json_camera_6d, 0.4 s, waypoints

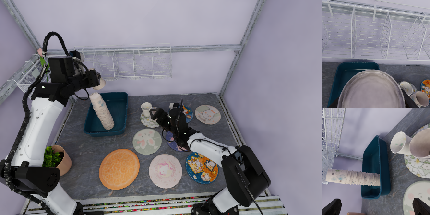R -27 45 779, -62 -32 72, 50 55 67, 92. L -316 -143 675, 7 -39 92, 98 -13 -13, 59. Camera 818, 0 -66 -76
{"right": {"position": [-0.027, 0.045, 0.779], "rotation": [0.611, -0.773, 0.174, 0.498, 0.545, 0.674], "gripper": 0.092}, "left": {"position": [-0.316, -0.143, 0.675], "rotation": [-0.169, -0.912, -0.374, 0.983, -0.128, -0.132], "gripper": 0.059}}

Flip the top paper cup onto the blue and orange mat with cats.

{"right": {"position": [-0.036, 0.062, 0.702], "rotation": [0.834, -0.425, 0.352, 0.022, 0.663, 0.748], "gripper": 0.092}, "left": {"position": [-0.232, -0.102, 0.656], "rotation": [-0.649, -0.731, -0.212, 0.699, -0.461, -0.547], "gripper": 0.048}}
